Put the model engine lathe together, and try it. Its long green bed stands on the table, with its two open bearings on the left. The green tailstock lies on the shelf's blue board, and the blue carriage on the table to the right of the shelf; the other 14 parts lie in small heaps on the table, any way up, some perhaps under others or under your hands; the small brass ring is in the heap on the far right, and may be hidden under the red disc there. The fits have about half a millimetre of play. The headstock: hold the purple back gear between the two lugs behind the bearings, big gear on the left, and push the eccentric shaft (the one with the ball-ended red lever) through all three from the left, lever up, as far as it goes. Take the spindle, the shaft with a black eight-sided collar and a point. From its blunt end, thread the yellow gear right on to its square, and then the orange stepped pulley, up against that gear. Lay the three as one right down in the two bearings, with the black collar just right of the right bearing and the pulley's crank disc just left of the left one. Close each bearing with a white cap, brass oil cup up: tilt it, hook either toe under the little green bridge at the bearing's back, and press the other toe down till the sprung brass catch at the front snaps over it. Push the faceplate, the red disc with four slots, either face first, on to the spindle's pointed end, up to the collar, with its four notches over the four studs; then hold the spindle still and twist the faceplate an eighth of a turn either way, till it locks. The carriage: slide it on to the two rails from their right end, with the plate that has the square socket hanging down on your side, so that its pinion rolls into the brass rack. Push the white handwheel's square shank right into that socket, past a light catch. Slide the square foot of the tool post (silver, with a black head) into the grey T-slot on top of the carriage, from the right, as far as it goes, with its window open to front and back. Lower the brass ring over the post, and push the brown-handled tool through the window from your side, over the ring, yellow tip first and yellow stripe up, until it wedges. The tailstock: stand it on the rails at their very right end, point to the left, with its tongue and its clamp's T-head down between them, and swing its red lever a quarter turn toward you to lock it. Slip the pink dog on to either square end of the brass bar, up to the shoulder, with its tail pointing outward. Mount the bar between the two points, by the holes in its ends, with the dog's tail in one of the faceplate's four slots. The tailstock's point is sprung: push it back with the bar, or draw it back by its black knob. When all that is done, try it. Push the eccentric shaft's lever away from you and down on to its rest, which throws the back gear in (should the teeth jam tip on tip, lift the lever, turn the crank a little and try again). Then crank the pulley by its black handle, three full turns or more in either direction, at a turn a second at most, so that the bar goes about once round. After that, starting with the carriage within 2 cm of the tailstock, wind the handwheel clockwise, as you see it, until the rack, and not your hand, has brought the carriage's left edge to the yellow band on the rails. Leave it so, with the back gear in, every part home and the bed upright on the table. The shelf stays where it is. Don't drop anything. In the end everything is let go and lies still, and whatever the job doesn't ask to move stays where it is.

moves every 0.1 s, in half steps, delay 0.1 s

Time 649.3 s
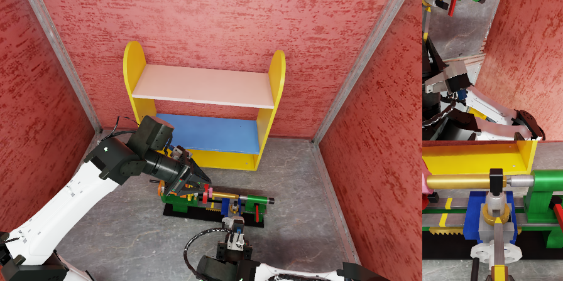C549 R525687318510540591599499489012 L502628323584554494552422534028

R499498509
R500500514
R500498512
R499496513
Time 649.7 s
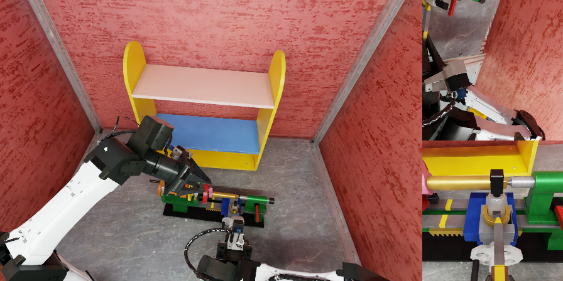C549 R525687319510539592599499489012 L502628323584554494552422534028

R498500511
R497502512500500500490
R497502512
R495502511
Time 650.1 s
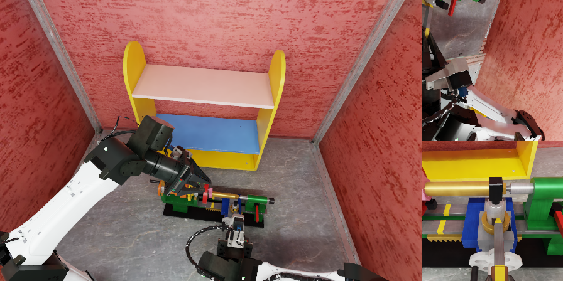C549 R525687320511538592599499489012 L502628323584554494552422534028

R497504512
R496506509
R496506507
R495504504
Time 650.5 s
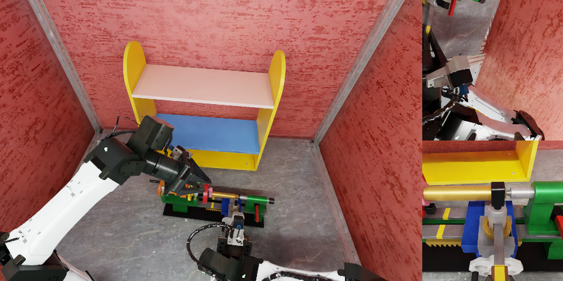C549 R525686322511537592599499489012 L502628323584554494552422534028

R496504502
R496504502
R496504502
R494504501
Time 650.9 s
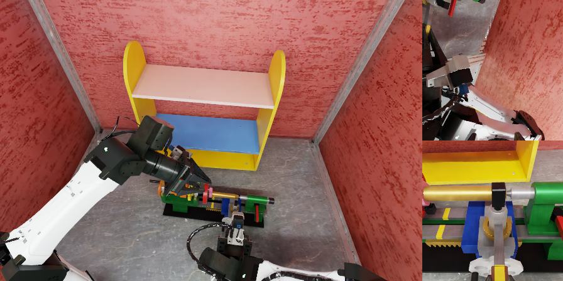C549 R525686322511537592599499489012 L502628323584554494552422534028

R496504500
R496504500
R496504500
R496504500
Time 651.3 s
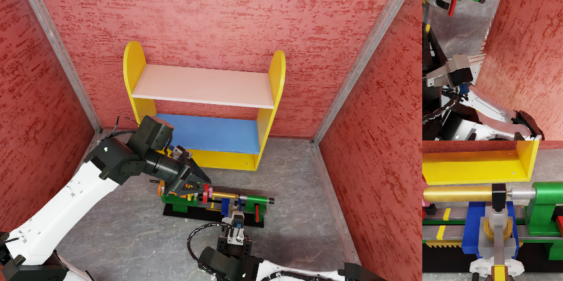C549 R525687322510538592599499489012 L502628323584554494552422534028

R498504499
R498504499
R498504499
hold
R500502504
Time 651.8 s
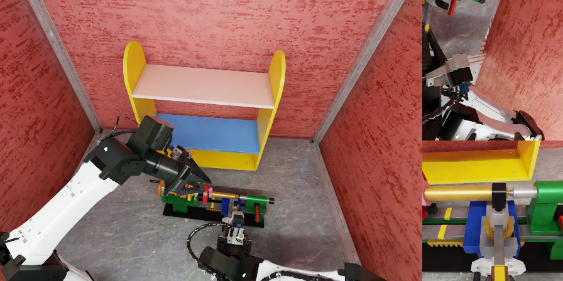C549 R525687322510538592599500489012 L502628323584554494552422534028

R499502509
R500502514500502500490
R499502516
R499500516
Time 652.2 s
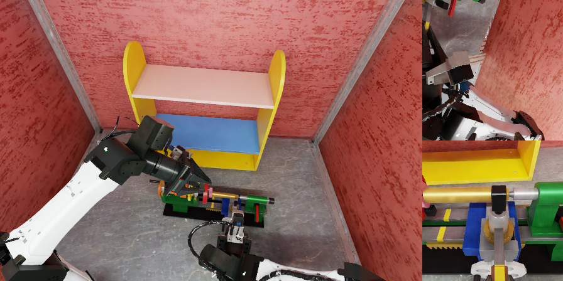C549 R525687324511538592599500488012 L502628323584554494552422534028

R498500518
R500500519
R500502519
R499502513
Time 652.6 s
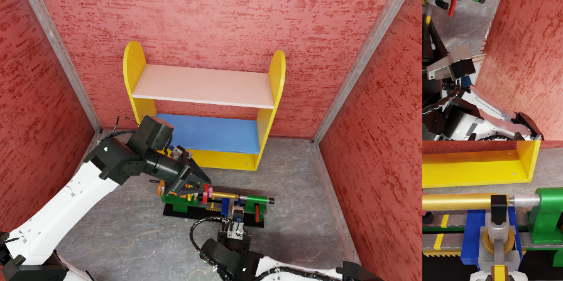C549 R525687327511538592599500488012 L502628323584554494552422534028

R497502512
R499502513
R499502516
R500502519
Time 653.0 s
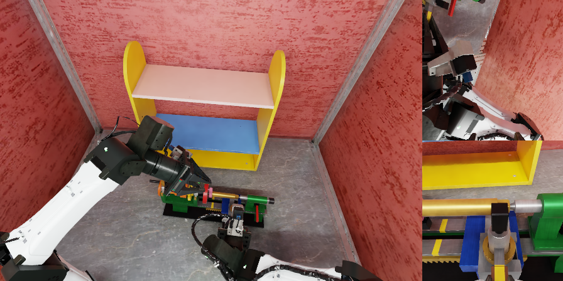C549 R525687328511538592599500488012 L502628323584554494552422534028

R499502513
R499502513
R498502511
R498502511
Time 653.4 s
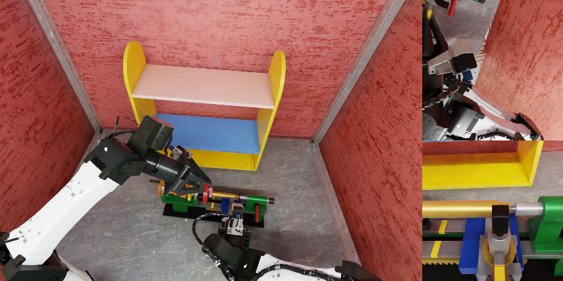C549 R525687329511538592599499489011 L502628323584554494552422534028

R498502511
R498502511
R498502511
R498502511
R498502511
R498502511
R498502511
R498502511
R498502511
R498502506
R497502501500500500490
R499502502500500500523
R499502502500500500523
R499502502500500500519
hold
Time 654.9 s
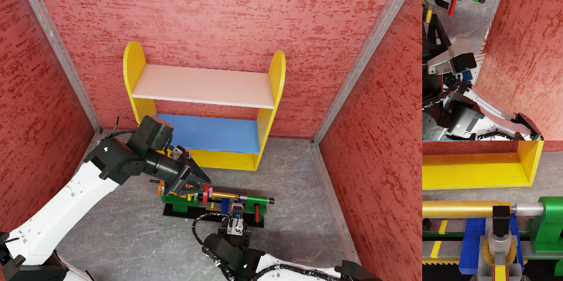C549 R525687329511538592599499489033 L502628323584554494552422534028

hold
hold
hold
hold
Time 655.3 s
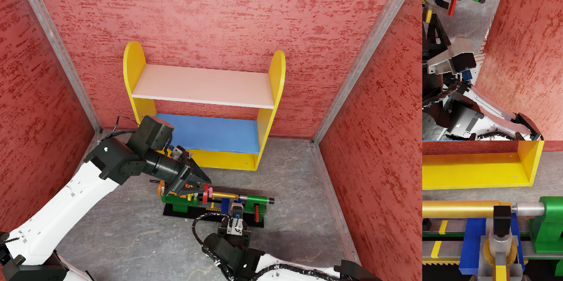C549 R525687329511538592599499489034 L502628323584554494552422534028

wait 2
R522506484497508493500 L485518505512502510500
R547512468493516488500 L471538512524504522500
R521494456497508493500 L457548530533504530500
R487468454504498500500 L447552542537502535500
R469450463509494508500 L454542542532502532500
